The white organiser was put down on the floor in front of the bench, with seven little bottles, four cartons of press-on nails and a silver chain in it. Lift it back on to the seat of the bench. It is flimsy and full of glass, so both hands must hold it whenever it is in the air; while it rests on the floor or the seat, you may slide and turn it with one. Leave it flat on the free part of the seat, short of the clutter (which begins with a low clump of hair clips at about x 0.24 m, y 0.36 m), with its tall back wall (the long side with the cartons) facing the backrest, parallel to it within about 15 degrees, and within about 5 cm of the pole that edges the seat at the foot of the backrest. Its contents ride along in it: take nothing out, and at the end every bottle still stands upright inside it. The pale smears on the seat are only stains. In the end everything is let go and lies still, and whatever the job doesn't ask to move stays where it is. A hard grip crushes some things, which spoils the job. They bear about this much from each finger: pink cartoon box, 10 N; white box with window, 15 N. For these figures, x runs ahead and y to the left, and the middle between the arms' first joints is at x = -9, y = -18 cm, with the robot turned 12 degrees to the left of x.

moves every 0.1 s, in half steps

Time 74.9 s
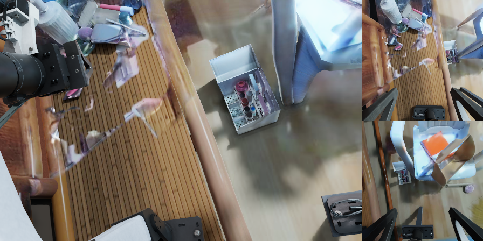C566 R563603333494589546599501511092 L425602313495589545599498515092

R493508498498508501460
R486516497496516501460
R465536492491536505460
R455548489490554508479
R449556485490570508488
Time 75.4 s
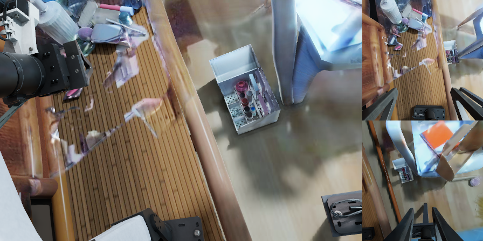C566 R554611332497592539600504500033 L425602313495589545599498515092

R453556484493582509500
R454558485493590509500
R453564488493592509500
R450576491492594507500
R446592493488594507500
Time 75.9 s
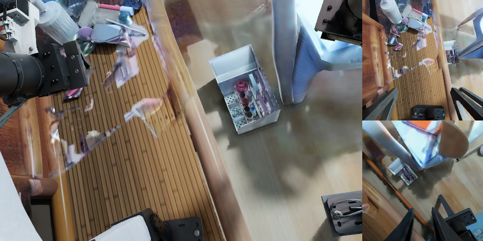C566 R540625328507595529590506457032 L425602313495589545599498515092

R439606491487592505500
R437612492489592506500
R433622491489588506500
R430630495491586505500
R428638497491578505500
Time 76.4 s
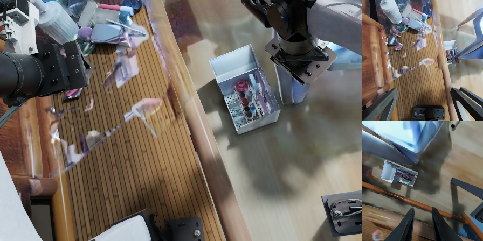C566 R525649327515598514561502421032 L425602313495589545599498515092

R426644498491570505500
R429648499494560507500
R431650498494550507500
R436654501496540506500
R439656504498530505500
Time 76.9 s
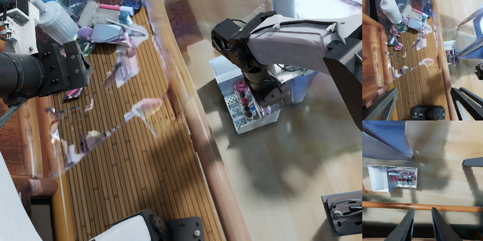C566 R511680328516599505535499406032 L425602313495589545599498515092

R447658507498522505500
R452660508499514503500
R459658511499510503500
R461656517499506503500
R462632523501504504500
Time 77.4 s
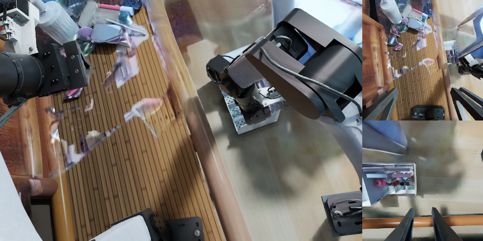C566 R504713329516599502529497404032 L425602313495589545599498515092

R465612526503504503500
R476576516
R484554508
R497528497
R502516493
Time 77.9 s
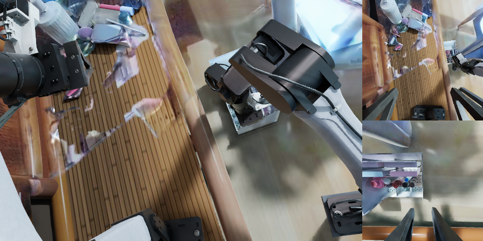C566 R499726334513599506529502404032 L425602313495589545599498515092

R506510487494502496500
R509510484492502495500
R511510483492502495500
R511510483492502495500
R513508482492502495500
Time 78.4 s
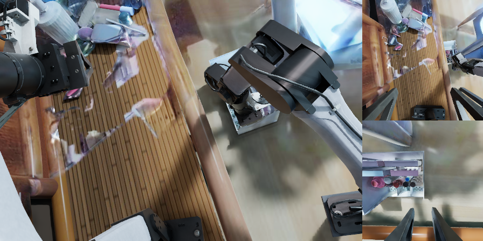C566 R499726334512599506528503404032 L425602313495589545599498515092

R511506483493500494500
R510502486493500494500
R508500488494500496500
R506500493
R505500496
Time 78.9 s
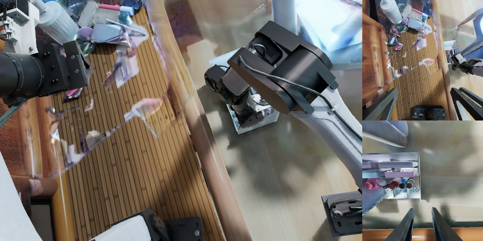C566 R500727332515599503528499404032 L425602313495589545599498515092

hold
hold
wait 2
R501508504
R502516506
R504538511
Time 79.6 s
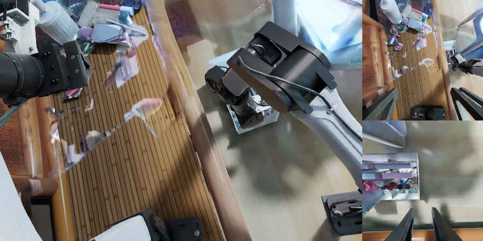C566 R500728331515599502528498404032 L425602313495589545599498515092

R505556518503496501500
R505568524
R504570528506496504500
R501560530507496506500
R496552529509496507500
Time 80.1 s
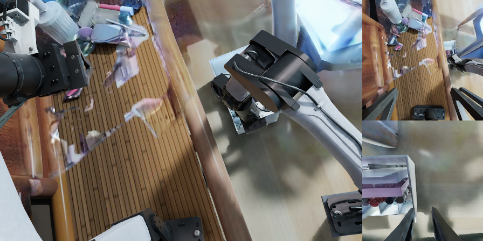C566 R503741331518598499528494404032 L425602313495589545599498515092

R493538526509496507500
R495542526509496507500
R499526520506498504500
R494508524507498506500
R493500522507498506500
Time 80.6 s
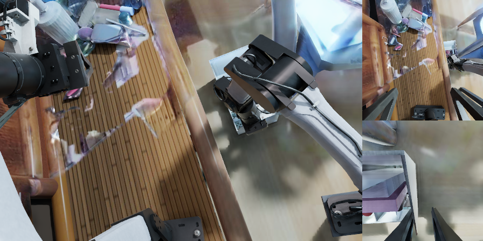C566 R503747332517599500528495404032 L425602313495589545599498515092

R493500520507496506500
R494500519507496506500
R494500517506496504500
R495498515506498504500
R497498510
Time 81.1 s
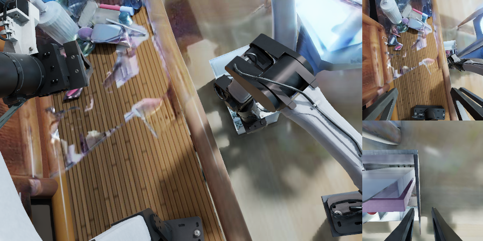C566 R503747334515599502529497404032 L425602313495589545599498515092

R498498505
hold
hold
R504498499
R505498496
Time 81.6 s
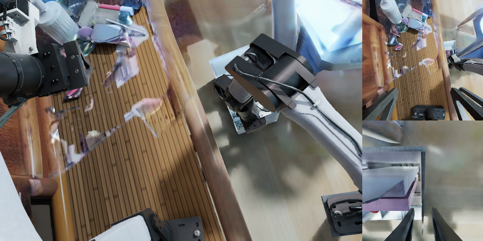C566 R502747335514599503529499404032 L425602313495589545599498515092

R504498499
hold
R499496503
R499496503
R499496503
R498498505500500500468 L500500500500500500460
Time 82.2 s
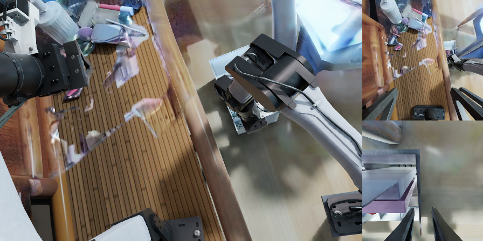C566 R503747334515599503529498404032 L425602313495589545599498515092

R498500507500500500468 L500500500500500500460
R498500505500500500488 L500500500500500500465
L500500500500500500485
R501500497 L500500500500500500492
R503500492
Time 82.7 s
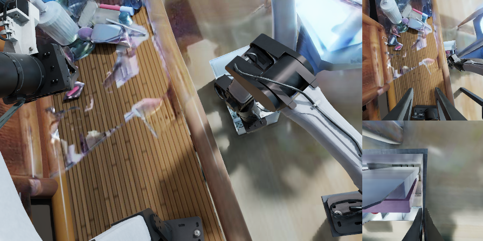C566 R502747335514599504529499404003 L425602313495589545599498515038

R509502479
R514502465
R526502443497496499497
R534502427496494495498
R548502413493490494498
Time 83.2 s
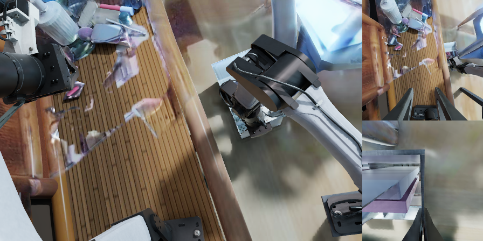C566 R506747330512599507530503405003 L425602313495589545599498515038

R550502411493486494498
R555500413494480496498
R560500415494474496498
R565500422494468496498 L510506498
R565500428494464496498 L520514497497498499500
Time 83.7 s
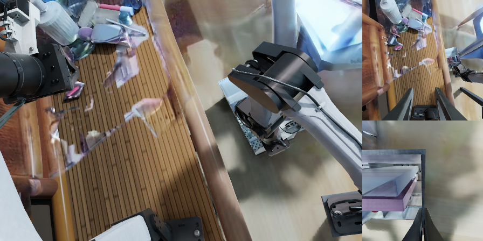C566 R516747316512599508541502409003 L425603313496589545599498515038

R568500436494456496498 L549532494493496498500
R572500443494450496498 L572542492491492499500
R578498451496444495498 L598554487489486500500
R581500461496440495498 L609564482489478500500
R577502471497436497498 L615574482489472500500
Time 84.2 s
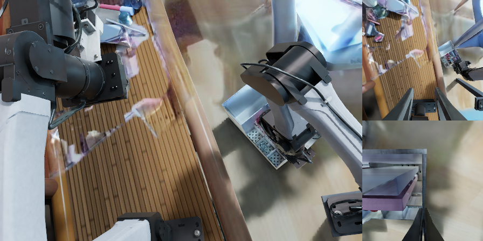C566 R531746307511599510563500422003 L446616311499595532599497510038

R569506480497432499498 L615578486491468499500
R562506487497430499498 L614578491494464500500
R557506491497428499498 L616580495496464500500
R549504494497428499498 L619588498494466500500
R545504496497428499498 L619594498496466500500
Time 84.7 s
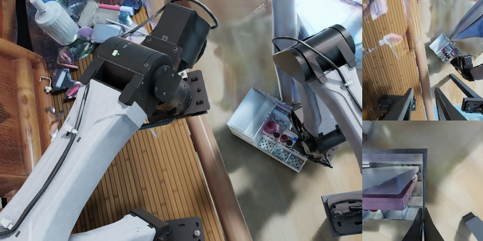C566 R544746308508599513584501445003 L474634306497598522599499517038

R540504498497426499498 L617600498497468499500
R536504499497424497498 L613604500497470499500
R531502503497424497497 L607614500499474498500
R529502504495422498498 L603622501499476498500
R526504505495422498498 L594632501501480497500
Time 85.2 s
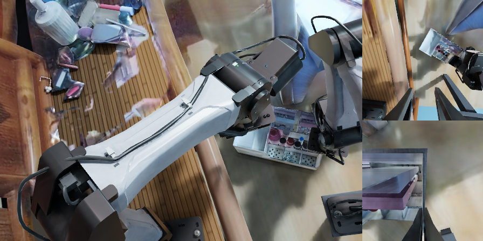C566 R551746312503599516596501473003 L496654304495599516597501525038

R521504509495420498498 L591638502501482497500
R513504517497418497498 L579646500503484497500
R507504523497418497498 L573650500502488495500
R504502522495426498498 L559656499504490494500
R501498521496432495497 L552660502504492494500
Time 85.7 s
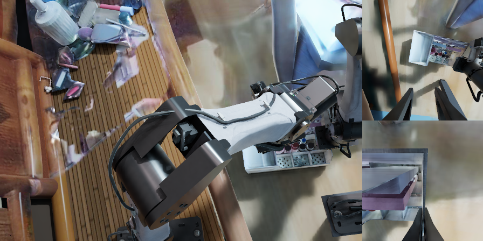C566 R555747317497599516599501511003 L512688303493599513595502530038

R499498515496444495498 L541664501504492494500
R497500508496452495498 L533664502505494496500
R498498501496464495498 L522646502505494496500
R499498498496472495497 L516624503505496496500
R499498496496478495497 L516584509506496493500
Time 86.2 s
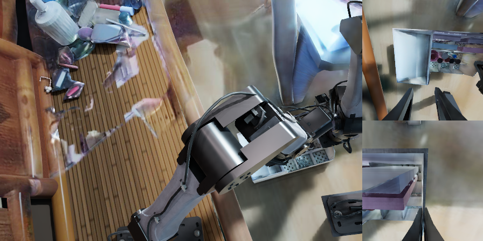C566 R555747319495599515596501527003 L514717301492599512595503531038

R500498496496482495497 L519554510506496493500
R500498496496484495497 L519526512506498493500
R502500495496486495497 L514512508505498496500
R502500495497490497498 L505506502
R503500492497494497497 L499508498
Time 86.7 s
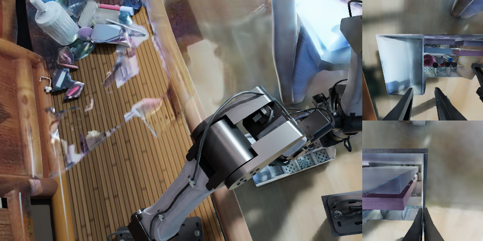C566 R555747319494599515595501532003 L517723303497599516595498532038

R503500492 L496508495
R503500492 L493508494498498505500
R503502492 L493506494498498505500
R503502492 L494504496
R503502492 L492502495
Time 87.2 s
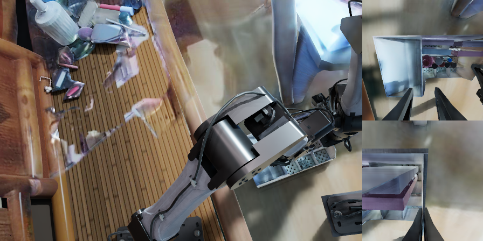C566 R555747319494599514594501534003 L518723304498599516595497532038

R503502492 L490502495
R503502492 L487502494498500505500
R503502492 L490502495
R504502494 L492500497
R504502494 L495500498
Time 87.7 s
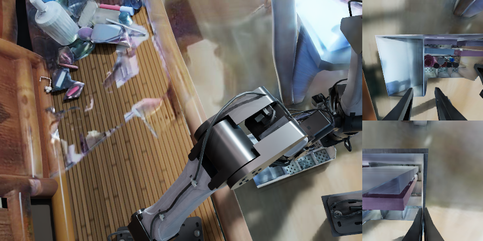C566 R555747319494599514594501534003 L517724303496599515595499532038

R502502495
R502502495
R502502495
R502500495
R503500497
R502500495
R503500497
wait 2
R501500497500500500519 L496500500
R500500500500500500519 L493500498
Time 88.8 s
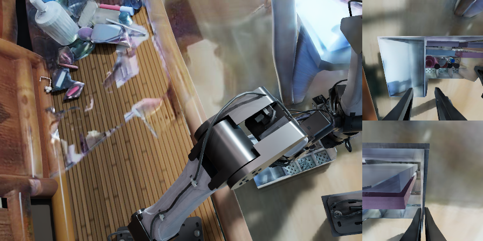C566 R556747317498599511594498535014 L517724303496599515595499532038

R495506504509500507514 L490500497
R486512514520502514500 L488500496
R483516513533504520500 L491506499
R483516517543504524500 L497512503
R480510520549504528500 L504532509
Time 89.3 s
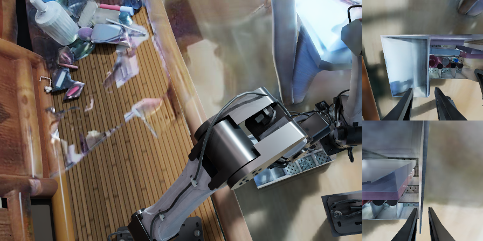C566 R558749314497598520594496535020 L515725302494599514595502532038

R478504527552502530500 L507554512
R476494539552500530500 L513566518
R471482560554498529500 L523564526506500493500
R469476554544496526500 L527552531509502490500
R468472561539496524500 L527548531508502488500
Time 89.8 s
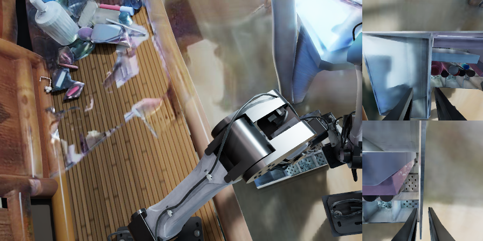C566 R559753310494595531594496533021 L515737302492599513595503532038

R469470565536496523500 L512548519505502492500
R471472558532498522500 L512532519503502492500
R472474551527498522500 L520512524507502491500
R473476547525498521500 L523504528507502489500
R473478542522498519500 L514502520505502492500
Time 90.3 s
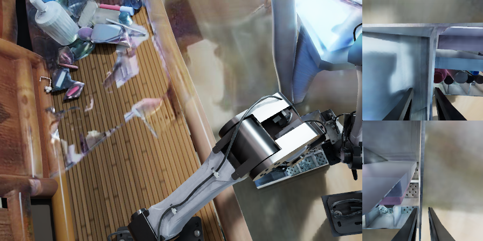C566 R558752313491593536594496533021 L515742302492599513595503532038

R477480536521498516500 L512502519504502494500
R482484532518498513500 L512502519504502494500
R488486526514500510500 L512502519504502494500
R493488522510500505500 L508500516504502494500
R497492514505502502500 L506500511
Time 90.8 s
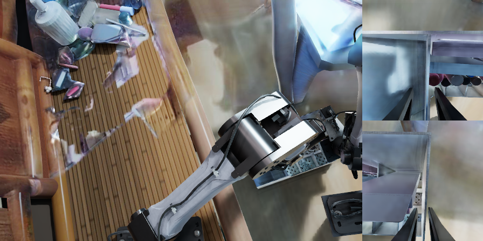C566 R555750317484589544594500534021 L516742304495599515595500532038

R500498506 L504500505
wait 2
L497500497
L497500497
L497500497
L497500497
L497500497
L497500497
L497500497
L497500497
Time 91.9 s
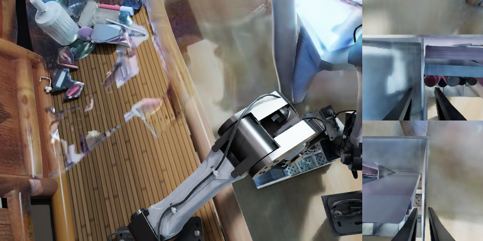C566 R555750317484588544594500533021 L517742305496599516595499531038

R501500502500500500479 L497500497498498501462
R501500502500500500479 L497500497498498501462
R501500502500500500493 L497500497498498501485
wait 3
R501494502 L502494499
R501488502 L502488499
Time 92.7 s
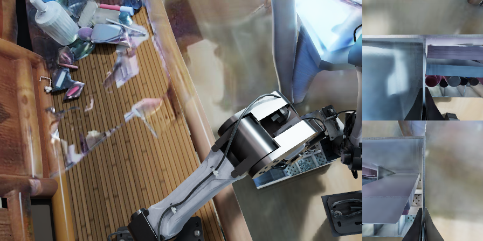C566 R555749318484588544595501532003 L517742304495599516595500531003

R501468502 L502470499
R500450500 L501450497
R500436500501494497498 L501434497
R498430505504496500498 L499422503
R494442507505496502498 L497432503500496506498
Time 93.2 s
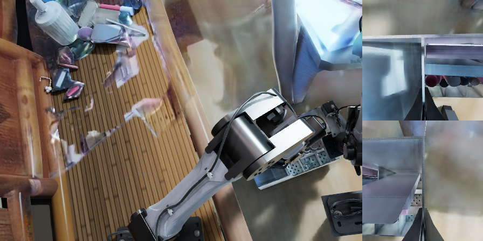C566 R556742318486590542594499533003 L517736304498599515595497532003

R491456505504496505498 L494442502500496506498
R491470505504496505498 L494458502500496506498
R491478504504496505498 L494466502500498506498
R492484501504498505498 L494470500500498506498
R492484501505498507498 L494470500500498506498
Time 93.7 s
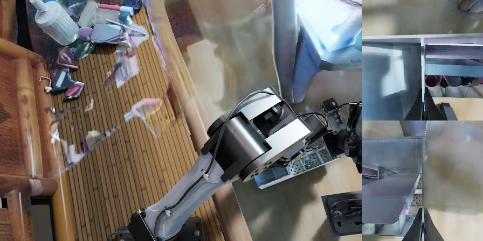C566 R556739318486590542594498534003 L518734304498599515595497533003

R492484501505498507498 L494470502500498506498
R492484501505498507498 L494470502500498506498
R493486503504498505498 L494474502
R492490507506498504498 L496480506
R495492510507498502498 L497486508
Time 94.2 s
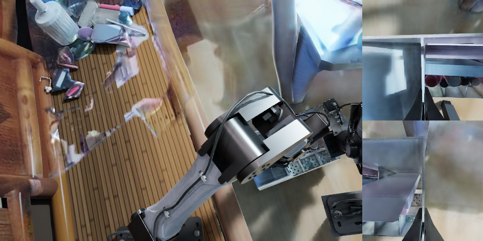C566 R555737317484589542594501534003 L517731303495599513595500532003

R497496510 L499490509
R501498508 L501494508
R502500506 L502496506
R503502503 L503498503
R503502501
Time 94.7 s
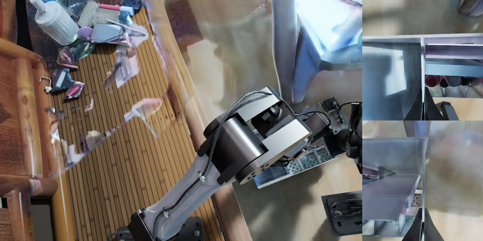C566 R554737318483588544594501535003 L516730304494599515594501533003

R504502500
R504504500
R504504500
R504504500
R504504500
R504504500
R504504499
R504504499
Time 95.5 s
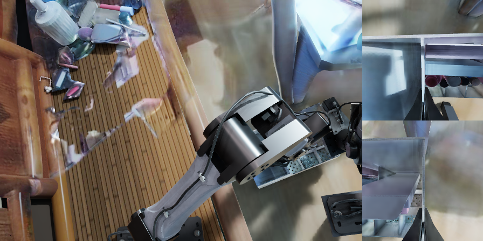C566 R554737318483588544594501535003 L516730304494599515594501533003

R502494499 L503492501
R502486499 L503484501
R501460502497498499498 L502458499
R501434504 L504432499499496498498
R500402506497496499498 L504400500
